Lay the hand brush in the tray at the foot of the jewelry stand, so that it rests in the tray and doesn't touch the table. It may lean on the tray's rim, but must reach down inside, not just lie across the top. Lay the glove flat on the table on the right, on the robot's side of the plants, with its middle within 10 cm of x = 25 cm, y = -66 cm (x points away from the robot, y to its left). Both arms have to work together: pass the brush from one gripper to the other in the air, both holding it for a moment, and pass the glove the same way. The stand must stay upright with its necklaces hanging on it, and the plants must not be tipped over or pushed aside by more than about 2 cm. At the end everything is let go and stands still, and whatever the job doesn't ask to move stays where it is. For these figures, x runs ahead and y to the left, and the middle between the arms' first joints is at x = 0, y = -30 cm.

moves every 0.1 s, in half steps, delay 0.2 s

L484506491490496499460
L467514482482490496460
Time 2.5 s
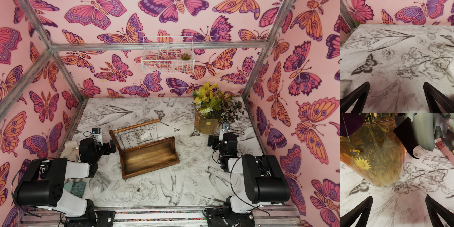C551 R564704376506547588600500494095 L408705372502547588600498500096

L447516470471484493473
L439512467466482491493
L439510463460480490500
L440514453455480488500
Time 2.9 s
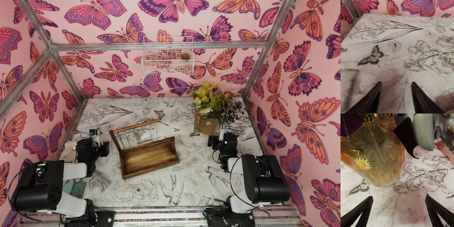C551 R564704376506547588600500494095 L402709368497556583600497506053

L444518439450480488500
L447516429449480487500
L450508420448480485500
L451502415448480485500
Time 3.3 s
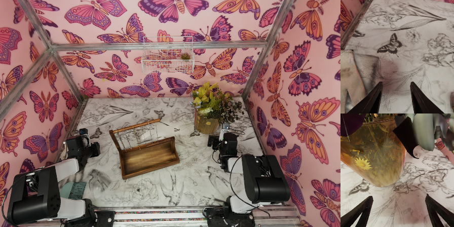C551 R564704376506547588600500494095 L391710362489571569598495520051

L472500436462488489500
L477494433465488490500
L475488425462488489500
L471480438469488494500
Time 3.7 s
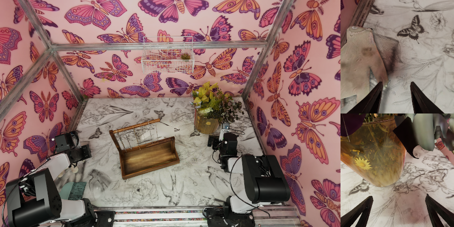C551 R564704376506547588600500494095 L383710353487585551594494533051

L473474442472490495500
L481478440472492495500
L476476440472490495500
L478476448477492496500
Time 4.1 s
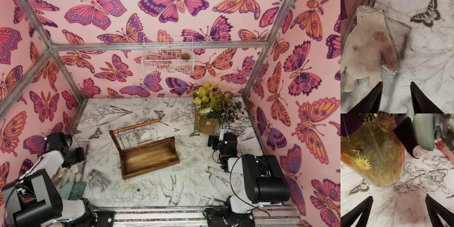C551 R564704376506547588600500494095 L378709344489592537591495540051

L482478455480494497500
L487484459482496496500
L489484467483496498500
L489484472486498499500
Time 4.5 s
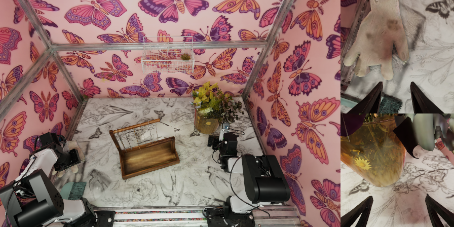C551 R564704376506547588600500494095 L375706338490596527589496546051

L491486475486498499500
L488488474487496498500
L488488474487496498500
L490490478488498500500
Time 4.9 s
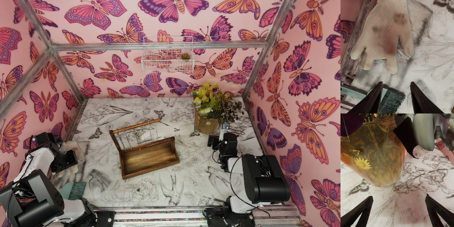C551 R564704376506547588600500494095 L374705334491597522588497548051

L494492485491500500500
L497494490493502499500
L496494493
L494494494
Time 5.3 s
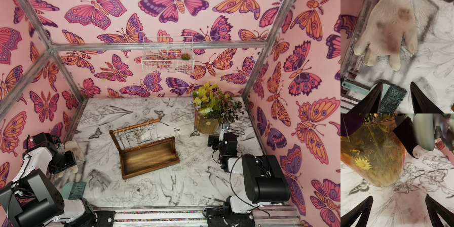C551 R564704376506547588600500494095 L373704332491598519587498550051

L493492495
L495494496
L498496496
hold
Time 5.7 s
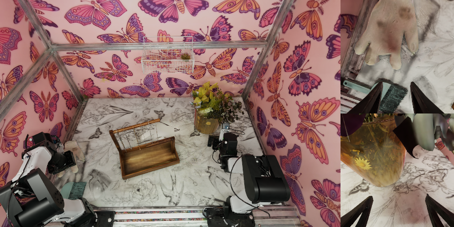C551 R564704376506547588600500494095 L373703332491598518587499549051

hold
hold
hold
hold
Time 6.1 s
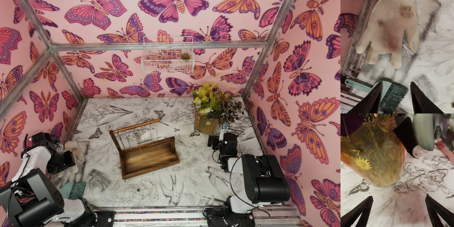C551 R564704376506547588600500494095 L373703331492598517587499549051

L491528509
L485554518
L486550517
L490556515
L492552514505500504500
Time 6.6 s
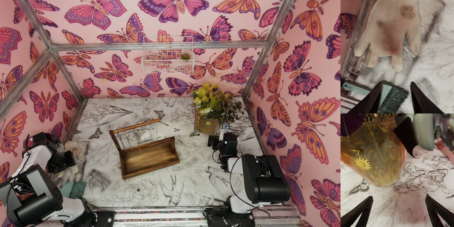C551 R564704376506547588600500494095 L371707333492599515587499549051

L492558514
L494556510
L494538510
L496530509
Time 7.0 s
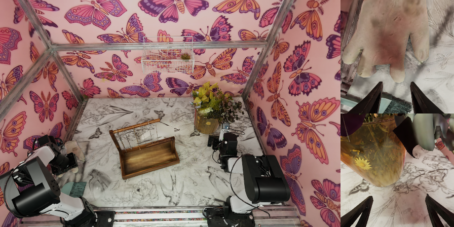C551 R564704376506547588600500494095 L370715334492599515587499549051

L498526505
L503530501
L504532498
L504530498
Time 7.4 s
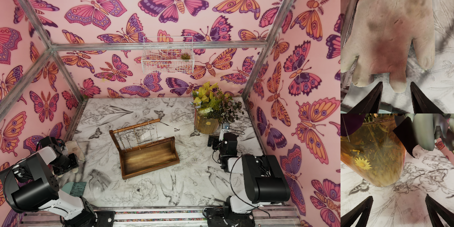C551 R564704376506547588600500494095 L369719336491598517587500549051

L504530498
L504528498
L505522497
L505520497
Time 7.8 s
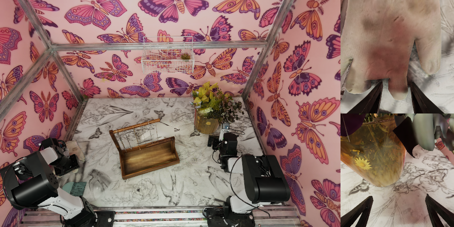C551 R564704376506547588600500494095 L369721336491598517587500549051

L505520497
L505520497
L505520497500500500460
L505520497500500500460
L508522493499500498468
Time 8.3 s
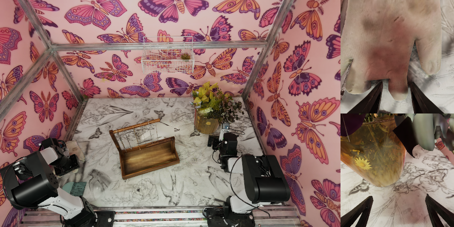C551 R564704376506547588600500494095 L369721336491598517587500549042

L510520492499500498470
L508520493499500498470
L508520493499500498470
L510520492
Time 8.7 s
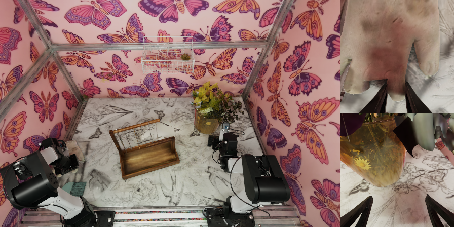C551 R564704376506547588600500494095 L368721336490598517587500549032

L510520492
L508520493
L508520493
L510520492
L508520493
L510520492
L508520493
L508520493
L508520493
L510520492
L510520492
L508520493
R483494482 L513492491500502500490
R466488464499500503500 L519462489
R469486464 L519460489503502501490
R464474467499504507500 L531440490506506503490
R463472470494508510500 L543430490510508506490
R449468466491508512500 L557422487511510508490
R470476475493510508500 L544446485507506505490
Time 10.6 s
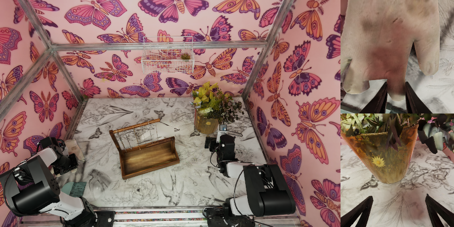C551 R558700372503546589600502496095 L370716336489598519588500547032

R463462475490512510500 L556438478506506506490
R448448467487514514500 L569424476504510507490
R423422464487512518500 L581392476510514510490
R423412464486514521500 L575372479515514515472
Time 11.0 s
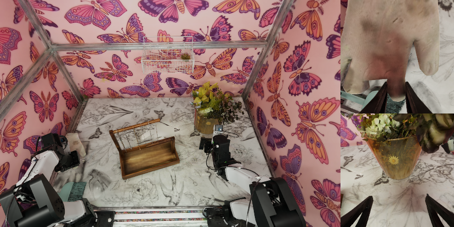C551 R549695367501549587600506495095 L378704336485595527591503541030

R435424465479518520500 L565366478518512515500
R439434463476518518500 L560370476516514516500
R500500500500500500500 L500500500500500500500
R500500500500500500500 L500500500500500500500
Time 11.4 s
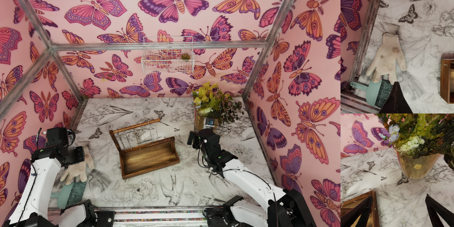C551 R532679364494551586598519496095 L390684336482590540596507528000

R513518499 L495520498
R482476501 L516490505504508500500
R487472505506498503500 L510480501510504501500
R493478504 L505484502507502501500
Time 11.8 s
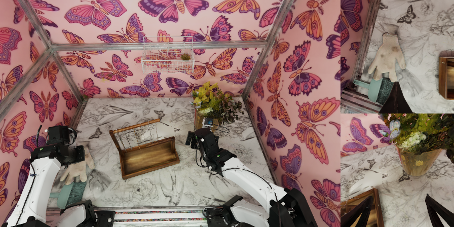C551 R531680363495554584598519494095 L391684335481591538596508528000

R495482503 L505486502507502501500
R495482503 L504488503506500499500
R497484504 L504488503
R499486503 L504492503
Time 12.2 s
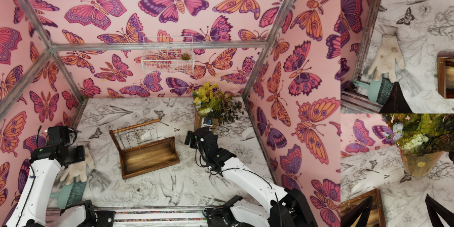C551 R530679363494553584598519495095 L391683335481590539596508527000

R501492502 L504494503
R502496499 L504496503
L504496503
L501496502
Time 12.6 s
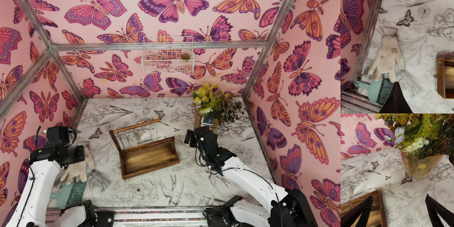C551 R530677363493552585598520496095 L391682335481589541596508527000

hold
hold
hold
hold
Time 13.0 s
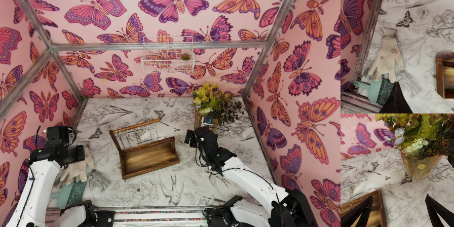C551 R530677363493552585598520495095 L392681336481589541596508527000

L487514493492506498540
L474528489483512498540
L456546483472520495540
L450558480465528494540
L447564474464536492538
L451562472463542491519
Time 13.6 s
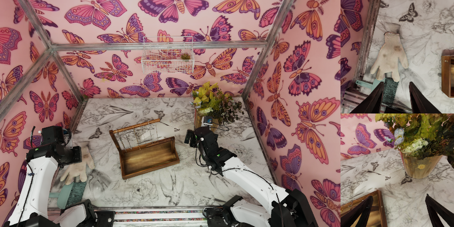C551 R530676363493552585598520495095 L386685334484593534596508525056

L468544479474536494500
L472540481477534492500
L475536479480532493500
L470538478479528491500
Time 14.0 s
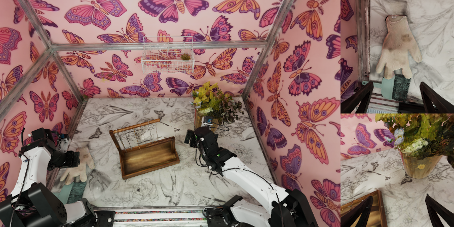C551 R530676363493552585598520495095 L378694330491598519599507512084

L478536480482524492500
L483530482485522493500
L489524483487518493500
L489522483487516493500
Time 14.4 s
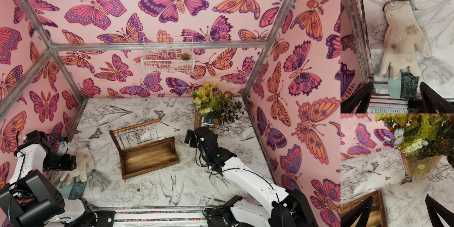C551 R530676363493552585598520495095 L372698328495599512600505502084

L491520484487514493500
L491520484487512493500
L492520481487512493500
L491522480487510493500
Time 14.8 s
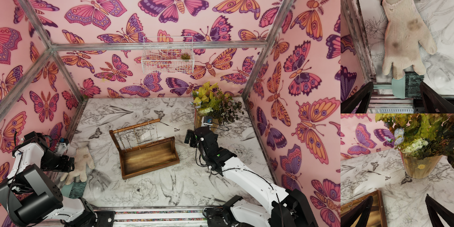C551 R530676363493552585598520495095 L370700327497600508600503496084

L497518481488508495500
L500514484490506494500
L503512485491506496500
L503512485491504496500
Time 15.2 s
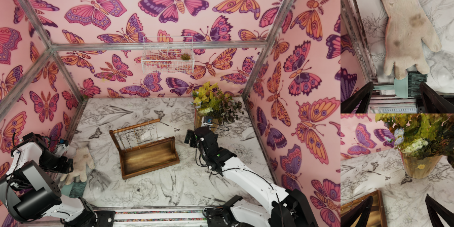C551 R530676363493552585598520495095 L368702327499600506600502493084

L503512485491504496500
L503512485491504496500
L504510486494502497500
L504506491
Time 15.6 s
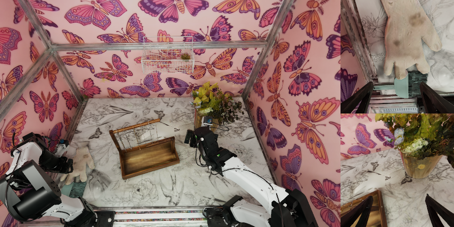C551 R530677363493552585598520495095 L368702326499600505600501492084

L503504494
L504504495
L503504496
L503504496
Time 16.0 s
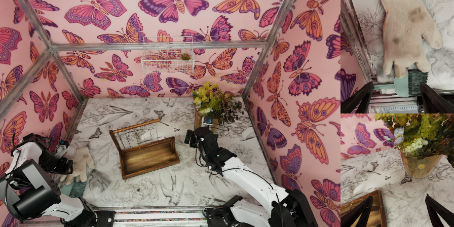C551 R530677363494552585598520495095 L368703325500600503600500491084

L503504496
L503504496
L504502498
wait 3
L497528495497500499500
L492552490493498499500
L491550491493498499500
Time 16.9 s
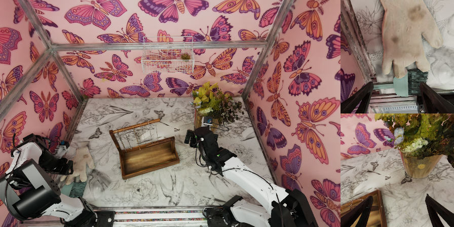C551 R530677363494552585598520495095 L369704325501600503600500491084

L486548499
L483540507503500505500
L484542509503500505500
L486538508
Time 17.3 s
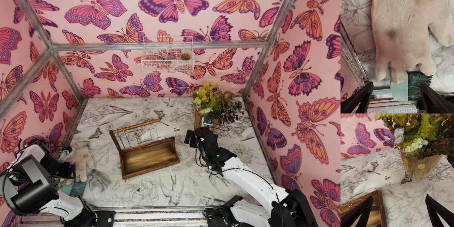C551 R530677363494552585598520495095 L369711322503600497600497492084

L485528510
L487522509503500505500
L487520509
L490520508
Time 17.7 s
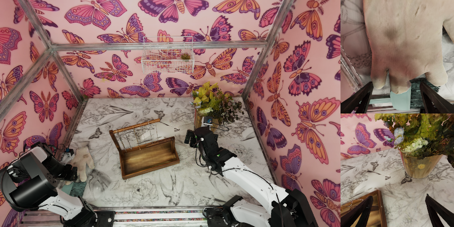C551 R530677363494552585598520495095 L369717322503600497600497492084

L492520507
L492520507
L492518507
L492514507
